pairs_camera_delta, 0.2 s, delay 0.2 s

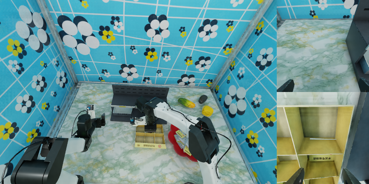R 71 214 799, 4 60 80, 5 -80 60, 56. L -265 142 825, 0 -41 91, 100 2 1, 93. Camera 797, 3 -67 -74

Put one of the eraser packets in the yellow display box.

R: position x=+5 y=-9 z=-15 rotation rx=-0.8 ry=-0.2 rz=-0.1 grip=-1 | L: position x=+0 y=+0 z=+0
